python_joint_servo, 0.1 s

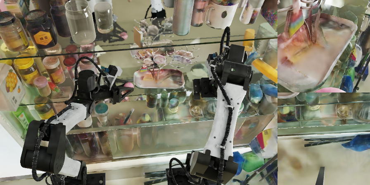R joints -22 63 91 -91 -11 -18, 194 -273 404, 48 1 -88, -1 -100 -2, 94. L joints -15 75 39 19 52 5, 309 10 322, 37 -91 -18, -91 -39 15, 43. Camera -311 6 1058, 62 -4 -78, -7 -100 -1
right.servo_j([-0.384, 1.102, 1.589, -1.593, -0.190, -0.321])
right.gripper.move(0.094)
left.servo_j([-0.263, 1.312, 0.685, 0.325, 0.906, 0.089])
left.gripper.move(0.043)

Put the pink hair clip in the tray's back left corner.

left.servo_j([-0.183, 1.365, 0.774, 0.306, 1.000, 0.153])
left.gripper.move(0.033)
